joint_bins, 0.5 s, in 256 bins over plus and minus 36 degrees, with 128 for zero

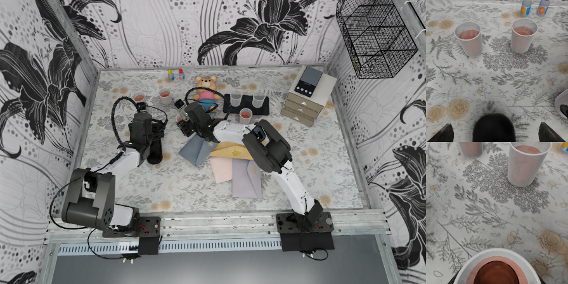R joints 46 136 94 5 1 1, 433 140 40, 56 56 -61, 71 -70 0, 50. L joints -12 81 35 7 -13 -12, 376 263 113, 80 7 -59, 9 -100 0, 76. Camera -166 21 995, 46 -1 -89, -3 -100 0

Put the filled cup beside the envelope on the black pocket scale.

95 67 85 109 136 133 133 128 128 128 128 128 128 209
